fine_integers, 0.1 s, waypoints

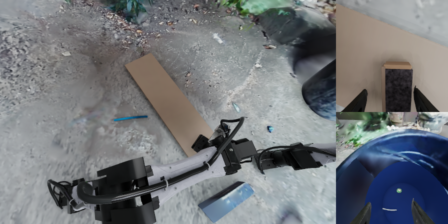R 233 -775 377, 81 -26 -52, -34 -94 -6, 55. L 96 -72 48, 26 -15 -95, -67 -74 -6, 63. Camera 60 134 632, 33 -12 -93, -15 -99 8
23326,-77535,37665,25956,-4978,14716,5512,9586,-7190,4808,28449,-11216,4592,6330

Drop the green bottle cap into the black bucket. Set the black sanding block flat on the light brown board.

23917,-73579,39665,25899,-4551,14650,5548,9166,-6621,9808,27937,-10774,4649,6386
